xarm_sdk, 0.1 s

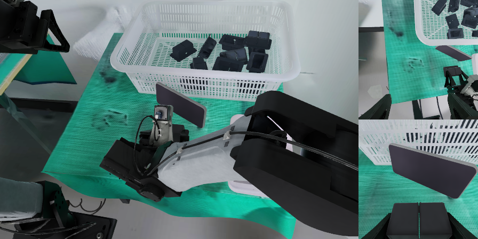R 256 126 44, 91 2 -40, 2 -100 -1, 66. L 267 342 284, 44 -17 -88, -6 -98 16, 78. Camera -79 -7 565, 58 18 -79, 18 -98 -9
right.set_servo_cartesian([255.8, 126.3, 43.8, -178.6, -66.1, -0.3])
right.set_gripper_position(610)
left.set_servo_cartesian([267.3, 341.5, 284.4, 169.5, -26.2, 1.1])
left.set_gripper_position(716)

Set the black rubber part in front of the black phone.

right.set_servo_cartesian([259.9, 121.6, 40.8, -181.9, -67.4, 1.8])
right.set_gripper_position(494)
left.set_servo_cartesian([268.0, 342.6, 288.2, 170.8, -26.7, 0.7])
left.set_gripper_position(713)
